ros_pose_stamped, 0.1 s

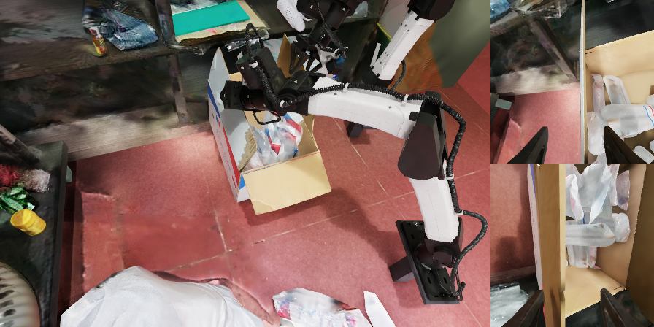R 304 -195 355, 36 20 -91, 85 33 40, 55. L 498 -94 348, 46 -68 -57, -88 -32 -34, 55. Camera 502 495 858, -5 -58 -81, -100 2 5
right_pose: {position: {x: 0.3038, y: -0.1950, z: 0.3555}, orientation: {x: 0.549, y: 0.809, z: 0.186, w: 0.094}}
right_gripper: {position: 0.0551}
left_pose: {position: {x: 0.4976, y: -0.0938, z: 0.3484}, orientation: {x: 0.678, y: -0.570, z: 0.447, w: 0.124}}
left_gripper: {position: 0.0553}

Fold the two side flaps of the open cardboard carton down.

right_pose: {position: {x: 0.2755, y: -0.2030, z: 0.3443}, orientation: {x: 0.563, y: 0.814, z: 0.135, w: 0.048}}
right_gripper: {position: 0.0561}
left_pose: {position: {x: 0.4920, y: -0.0880, z: 0.3271}, orientation: {x: 0.702, y: -0.571, z: 0.408, w: 0.121}}
left_gripper: {position: 0.0562}
